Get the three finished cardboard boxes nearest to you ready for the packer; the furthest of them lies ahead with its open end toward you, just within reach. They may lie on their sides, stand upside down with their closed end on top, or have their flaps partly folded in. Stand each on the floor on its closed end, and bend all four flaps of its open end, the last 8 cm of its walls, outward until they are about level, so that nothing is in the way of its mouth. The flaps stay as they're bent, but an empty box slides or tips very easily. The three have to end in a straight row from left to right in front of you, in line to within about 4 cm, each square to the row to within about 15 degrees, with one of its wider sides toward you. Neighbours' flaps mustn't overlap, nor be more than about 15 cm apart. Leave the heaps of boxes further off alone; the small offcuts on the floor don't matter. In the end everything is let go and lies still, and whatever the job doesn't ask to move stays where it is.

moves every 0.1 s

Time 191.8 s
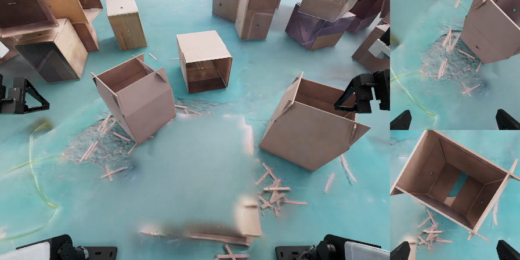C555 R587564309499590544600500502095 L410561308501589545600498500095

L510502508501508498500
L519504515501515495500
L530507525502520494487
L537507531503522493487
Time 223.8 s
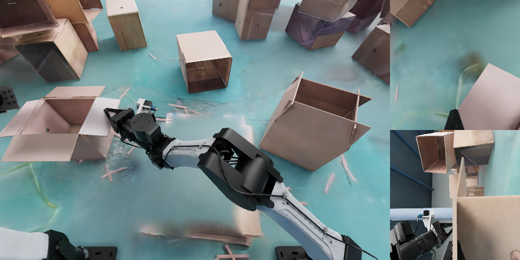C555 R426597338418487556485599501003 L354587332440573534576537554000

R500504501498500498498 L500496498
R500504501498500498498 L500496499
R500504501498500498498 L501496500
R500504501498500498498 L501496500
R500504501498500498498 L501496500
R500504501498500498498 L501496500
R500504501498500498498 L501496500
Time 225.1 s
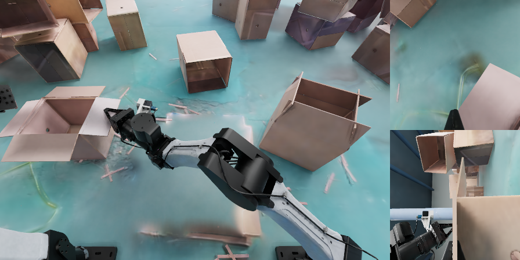C555 R425597338418488556486599500007 L354586331440573534576537554000

R500500501498500498528 L525486499501515498500
R501495500499500499540 L538484498501520497514
R503484499501500502531 L545490496500521496506
R504479499502500503520 L546502498498520495500
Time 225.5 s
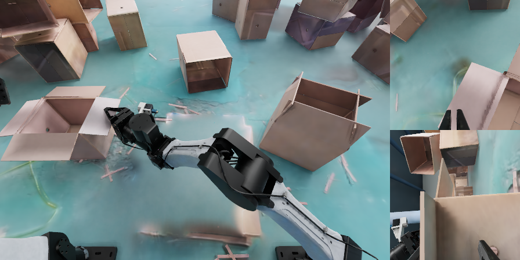C555 R425604338417498556494600495057 L363576331447570548584534543005

R510471494504500506515 L548510498496519495504
R515468490504500507511 L548512497495517495508
R520465488505501507506 L550510496496517496500
R514459490506500508500 L536510497497512497500
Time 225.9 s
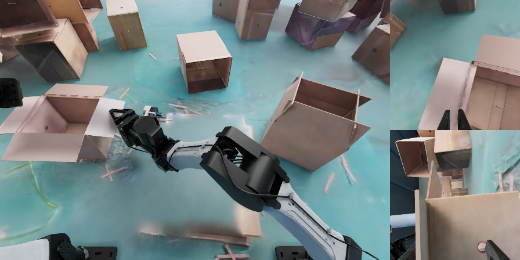C555 R430607337419502559497600492070 L378575330458572556591532528011

R519458482507499509500 L534510496497511497510
R525457475508498510500 L537511496497512497510
R532456468508497511500 L545510496496514496506
R519452474509496512500 L535510496497511497500
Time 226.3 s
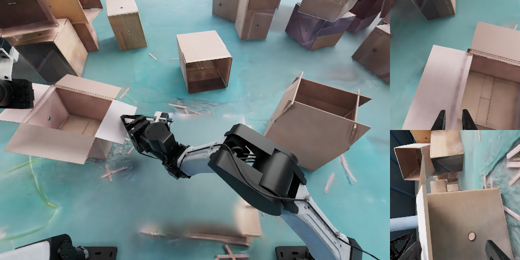C555 R440610333421507561500599489070 L389573330467572561594530516020

R515442477509496508500 L534509496497510497510
R515432479508496505500 L537510496497511497510
R511432482509496506500 L530512496496509497505
R503428489511497510500 L519512497496505498500
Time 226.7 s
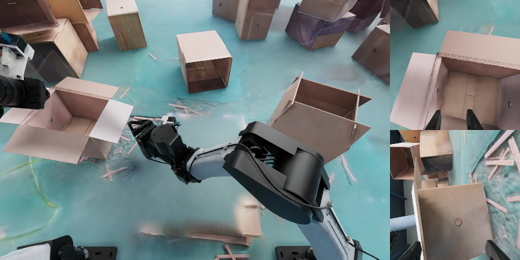C555 R445611328421516559509598485070 L400572329475572565596528506030

R505426491511498509500 L521512496496506498500
R506432491511498509500 L517513497496505498500
R504428493512498511500 L514512497497503498508
R498425496513498515500 L506512498497501499508
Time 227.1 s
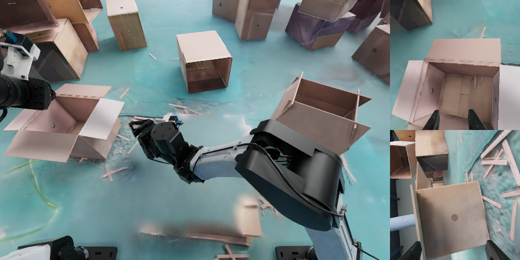C555 R448610326421522558515597483070 L403572329477572566596528502035

R504421495512499511500 L518512497497505498500
R504423495511499511500 L518512498497504498500
R503420496512499513500 L514512497497503498500
R498424499514499515500 L505512498497501498500
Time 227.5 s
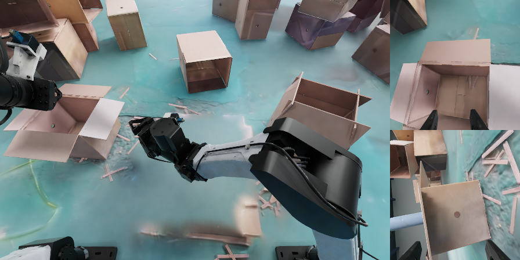C555 R449607325422525557518597482070 L407571329480572567596528499037

R505424496512500510500 L517512497497504498500
R505427497511500510500 L517512497497504498500
R504425497512499512500 L515512497497503498500
R499426499513499515500 L505512498497501498500
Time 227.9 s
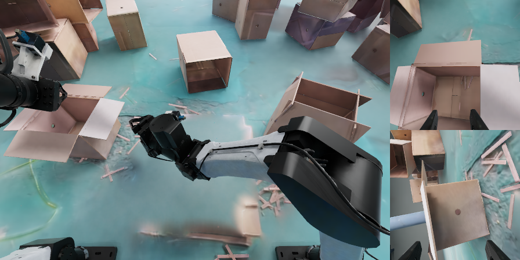C555 R451604324423529557522596482070 L411571329483571568596527495037

R506426498511500510500 L517512497497504498500
R505428498511500510500 L517512498497504498500
R504425499512500512500 L514512498497503498500
R500427501513500514500 L505512498496500498500
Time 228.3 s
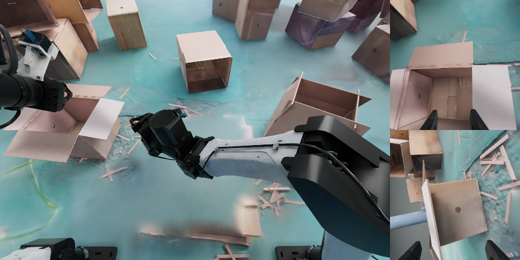C555 R453602323424533556527594480070 L415570328486571569596527491037

R499435502513500514500 L503513498496500498500
R507429500511500510500 L517510497497504498500
R507426500512500511500 L517509498497504498500
R505429501512501512500 L514509498497503498500
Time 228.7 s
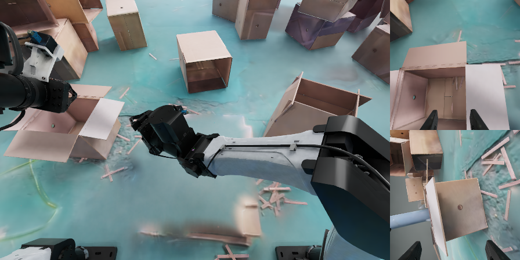C555 R455597322424534556528594481070 L418571328489572568596526488037

R510434499510501507500 L520506497498505498500
R518441498506502501500 L532503497499509498500
R517443499506502502500 L529503497499508498500
R521436500507502502500 L532501497499509497500
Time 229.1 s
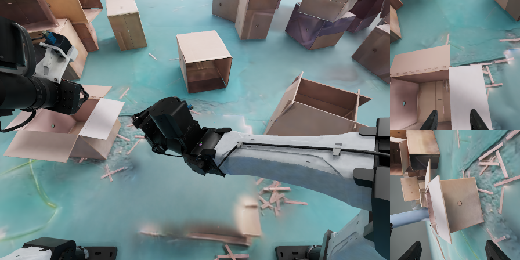C555 R459593319427541555536591479070 L427571327496572569595525479037

R524437501507502500500 L534499497499510497500
R531438501506503497500 L542497497500513497500
R523440504507503501500 L533496498500510497500
R526441504507503500494 L532494499501510497500
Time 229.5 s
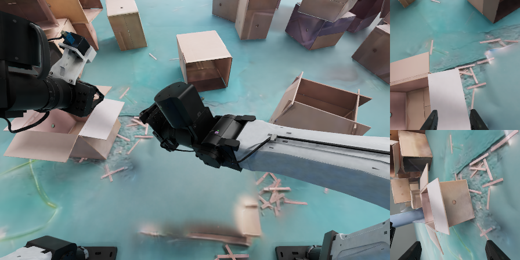C555 R468587317433551554546586476069 L438570326506572569592523468037

R530447503506503498494 L535494499501511497500
R538448503505503495500 L543493499501513497500
R528448505507503499500 L535495501500510497500
R529447505508502499495 L519499503499505498500
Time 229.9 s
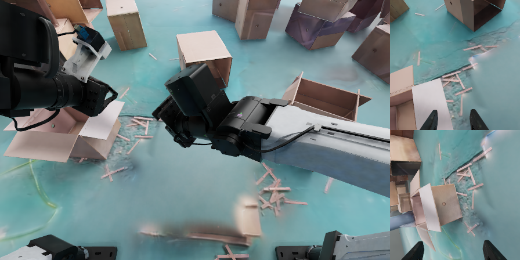C555 R479583315441561553556578473064 L449566325516570569588522457037

R532452504507502497495 L507505505
R540453504506503495500 L503507504
R529452505507502499500 L503507505
R530452505508502499495 L503507505
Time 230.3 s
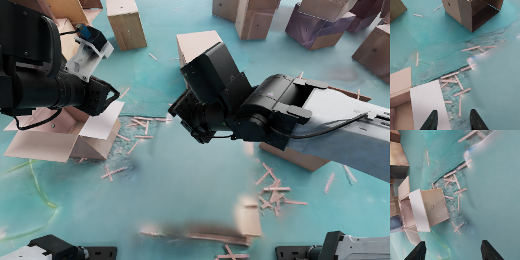C555 R490580314450570551565569469060 L449567325517571569587521457037

R533456504507502497495 L503505504
R540457505506502495500 L502502502
R530457506508502499500 L501498501
R531458505508501498495 L500497501
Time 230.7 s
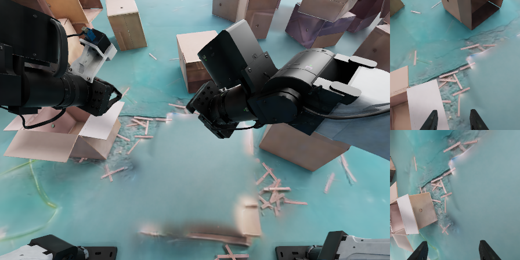C555 R501577313459577548572560466056 L450568326517572568588521456037

R533461504507501496495 L500498501
R540460507507502494500
R530461508509502498500
R531464506508501497495
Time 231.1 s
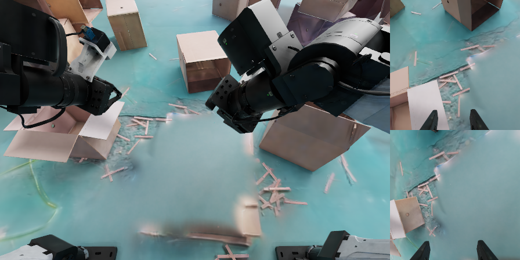C555 R513574313469583546579550463051 L450568326517572568588520456037

R534466505508501496495
R541465508508501494500
R530467508509501497500
R531468507509500496500
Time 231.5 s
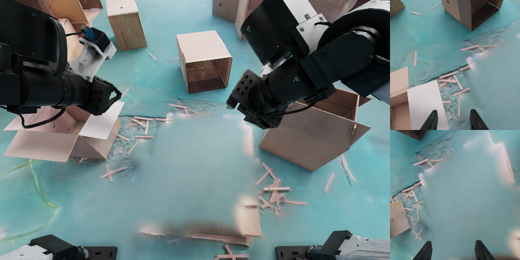C555 R524572312479588542583539461048 L450568326517572568588520456037

R534469507509500494500
R542469509508501492500
R531470510510501495500
R531473510509501494493
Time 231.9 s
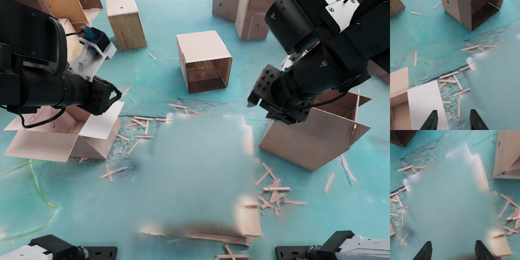C555 R536570312489591539587528459047 L450568326517571568588521456037

R534476510508500493493
R542475512508501491500
R532477513509501493500
R531481512508500492500
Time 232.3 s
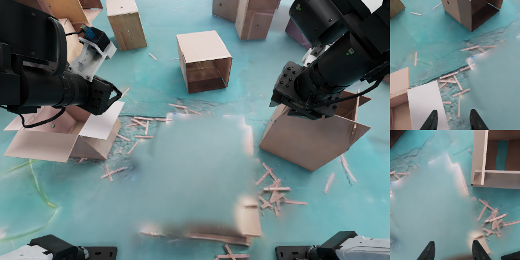C555 R548568311499593536589518458042 L450568326517571568588521456037

R534483513508500490500
R542483516507501488500
R532483517509501491500
R532485517508500490500
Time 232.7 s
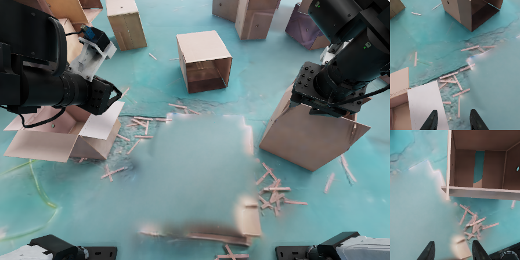C555 R559568311510594533590506457042 L450568326517571568588521456037

R535487517508500489500
R544488519507501486500
R548490521507501484500
R547493521506500483500
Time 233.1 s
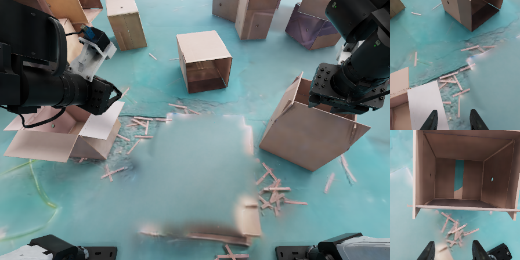C555 R572568312522593529590492456042 L450568326517571568588521456037

R546494521506500483500
R547498523505500482500
R546500526506500482500
R543500527507500483500
